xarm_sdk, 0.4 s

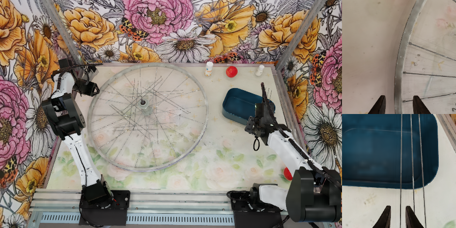R 305 -338 98, 52 -22 -82, -39 -92 1, 21. L 519 440 61, 40 -26 -88, -38 -92 10, 36. Camera -124 29 928, 51 1 -86, 2 -100 -1
right.set_servo_cartesian([305.5, -338.4, 98.1, 179.6, -34.4, -22.6])
right.set_gripper_position(192)
left.set_servo_cartesian([519.0, 440.3, 60.8, 173.3, -27.7, -19.1])
left.set_gripper_position(331)

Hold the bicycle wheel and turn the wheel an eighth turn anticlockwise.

right.set_servo_cartesian([301.8, -340.0, 78.9, 179.1, -33.8, -22.2])
left.set_servo_cartesian([519.5, 439.2, 30.6, 173.3, -27.7, -18.8])
left.set_gripper_position(338)
